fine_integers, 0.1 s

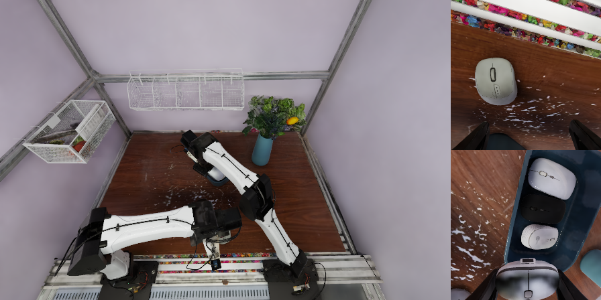R 385 14 142, 29 -4 -96, 78 -56 26, 55. L 115 2 109, 15 5 -99, -25 97 1, 86. Camera -46 -59 798, 63 0 -78, -1 -100 0
38523,1435,14177,26077,13689,3554,5541,11539,191,10892,-3767,29629,474,8561

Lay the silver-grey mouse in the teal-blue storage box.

41069,1782,13637,23579,15436,4218,3554,11218,477,10987,-3875,29726,476,8626
